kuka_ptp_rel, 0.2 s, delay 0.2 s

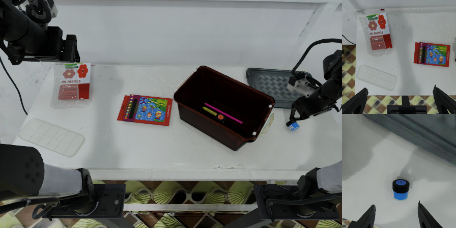R joints -17 90 59 -55 -4 -37, 273 -377 79, 11 5 -99, 36 -93 -1, 57. L joints 12 76 99 -86 6 12, 267 350 320, 48 0 -88, -2 -100 -1, 92. Camera -130 75 654, 58 -1 -82, 0 -100 2

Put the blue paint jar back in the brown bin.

R: PTP_REL {A1 -0.08, A2 0.03, A3 0.01, A4 0.01, A5 0.00, A6 0.00}
R: GRIP(57.5)
